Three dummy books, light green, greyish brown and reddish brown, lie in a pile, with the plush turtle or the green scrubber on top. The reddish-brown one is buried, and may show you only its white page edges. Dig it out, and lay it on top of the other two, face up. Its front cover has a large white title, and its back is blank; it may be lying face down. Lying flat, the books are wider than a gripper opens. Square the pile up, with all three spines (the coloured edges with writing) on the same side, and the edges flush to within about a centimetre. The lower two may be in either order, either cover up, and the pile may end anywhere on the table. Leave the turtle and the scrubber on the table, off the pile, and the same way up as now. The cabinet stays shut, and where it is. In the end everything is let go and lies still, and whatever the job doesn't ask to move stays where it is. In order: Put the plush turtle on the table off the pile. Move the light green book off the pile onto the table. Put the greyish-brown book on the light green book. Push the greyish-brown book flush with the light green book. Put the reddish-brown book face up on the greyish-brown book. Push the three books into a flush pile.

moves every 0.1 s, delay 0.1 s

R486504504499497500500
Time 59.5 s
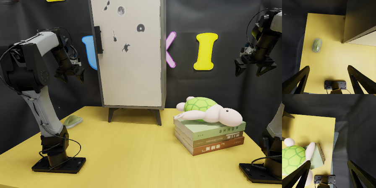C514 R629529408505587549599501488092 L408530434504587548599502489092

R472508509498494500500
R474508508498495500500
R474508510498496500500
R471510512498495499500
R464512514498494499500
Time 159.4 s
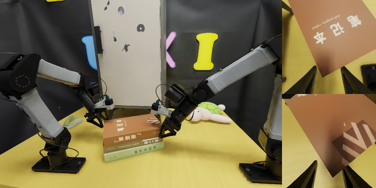C514 R521585382444580522538501592060 L452581402551585489476502403059

R500492504 L496503500
R500494504 L496503500
R499496503 L497502500
R500499503 L498502499
R499499502 L499501499
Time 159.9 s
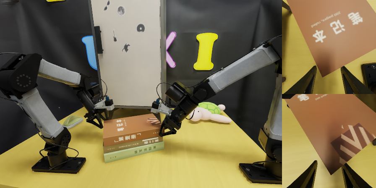C514 R521584383443579523538501593060 L452582402550586489476502403059

R500499502
R499499502
R499499502
R499499502
R499499501
R499499501
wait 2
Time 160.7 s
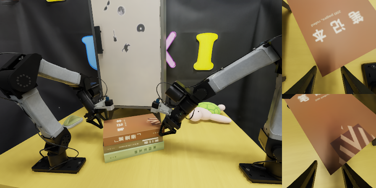C514 R521583383443579523538501592060 L452582402550586490476502403059

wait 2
R506501499500500500494 L500501498499500500508
R511501498500500500494 L500501497499500500508
R518501497499499500489 L501502495499500499513
R525503494499498499491 L501503494500501499510
R523507500499492498486 L501508493499501500507
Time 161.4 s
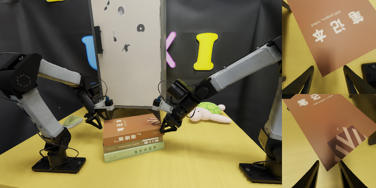C514 R524581385442577526540500592047 L451582402550586489476502403076

R518508504498485498489 L501512493
R512509510498478498486 L501515495
R506506513499473498488 L501518495
R497503514499471500486 L501518495
R493501513500470501489 L501518494
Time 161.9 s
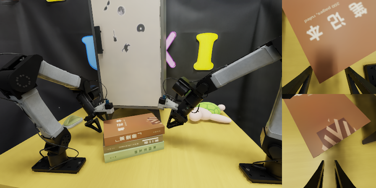C514 R530582394442580515524499597021 L451587401550586490476503403078

R488502510499476502488 L502514493
R485502509499482503492 L502511493
R487503502499488503500 L501507494
R490505501498492502500 L501506494
R491506501497494501500 L501505494
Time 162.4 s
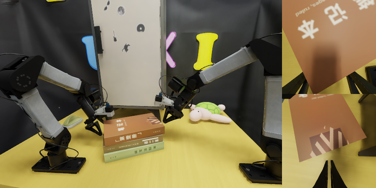C514 R526581401438579506506497600008 L451589400550586489476502403078

R490506503496496500500 L502505494
R494507500496496500500 L502504495
R495507499496497500495 L502504493
R495507499496497500495 L502504492
R495507498496497500500 L503503490499501499500
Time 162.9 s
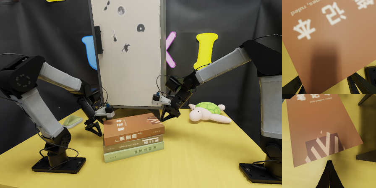C514 R523580403439579505505497600000 L452590399549586488476500403078

R497508496496497500500 L503502490
R499508494496497500500 L503502490498501498500
R499508493496497500500 L503502490
R499508494496498500500 L503502491
R499508494496498500500 L503502492
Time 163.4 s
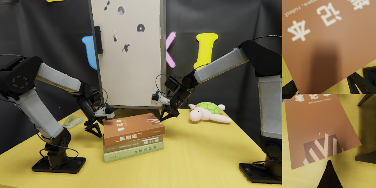C514 R523580404438579505504497600000 L452590398550586488476501403078

R499507494496498500500 L504502492
R500505495497498500500 L504502492
R500503497 L503502493
R500502499 L502501496
R501501500 L501500498
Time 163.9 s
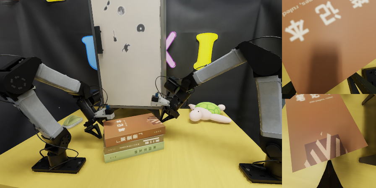C514 R522582402438579501502501600000 L452591396550585487475499403078

hold
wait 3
R500501499 L499500503
R500501498 L498500506
R501501496 L496499510500500500506
R501501495 L495498513501500500506
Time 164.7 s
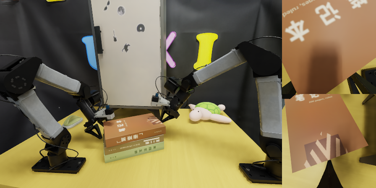C514 R522582402438579501502501600000 L453591395551585485475498403081

R501501495 L494490515502500501505
R501501494 L495483515503500501500
R501501494 L496476517505500500500
R501501495 L496473516505500500500
R501501495 L497473515506500500500
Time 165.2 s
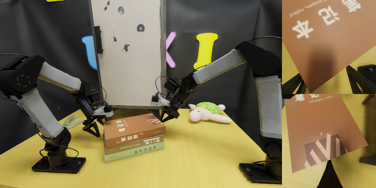C514 R522582402438579501502501600000 L451587396551584481475494403086

R500501495 L499472516507500500500
R500500496 L499473515507499500500
R499497498 L500474515507498501500
R498496498 L500475515507498501500
R497495499 L500475514507498501500
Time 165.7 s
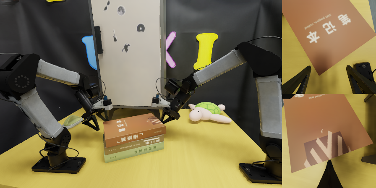C514 R523583401439579500503502600000 L451578397551584483475496403086

R497496499 L499476513506497502500
R498497500 L499476513506497502500
R498498500 L499477512506497502500
R498499499 L499478511506498502500
R497498497 L499482510505498503500
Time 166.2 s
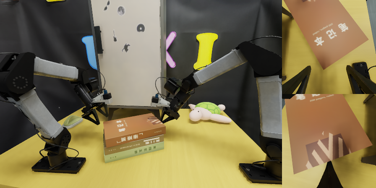C514 R522583401439579501503501600000 L452572398552584485476498403086

R496498495 L499485509505498503500
R495498493500499501500 L498487508505498503500
R494497492 L497487507505498503500
R495498492499498502500 L497486508505498503500
R494498491 L498486508505498502500
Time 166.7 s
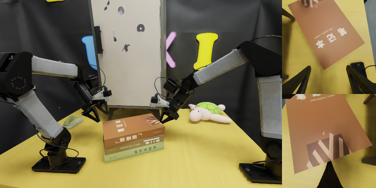C514 R521583399438579502503500600000 L453569397552584485476497403086

R495498491 L498487508505498502500
R495498491 L498488508505498503500
R496498493 L498489508505499502500
R497498496 L497491509506498502500
R497498497 L496492509505498502500
